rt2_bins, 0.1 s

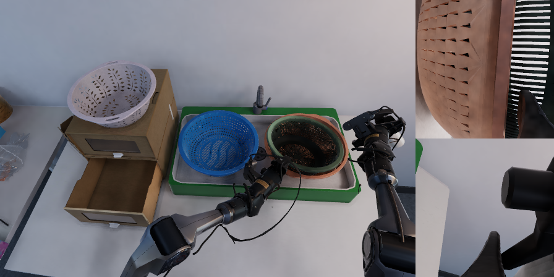R 556 -453 253, 84 -43 -34, 1 -61 79, 60. L 451 -173 162, 78 -61 -18, 14 -11 98, 30. Camera -6 -2 889, 60 11 -79, 9 -99 -6

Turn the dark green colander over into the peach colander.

0 128 128 128 128 128 128 139 128 128 128 128 128 128 177
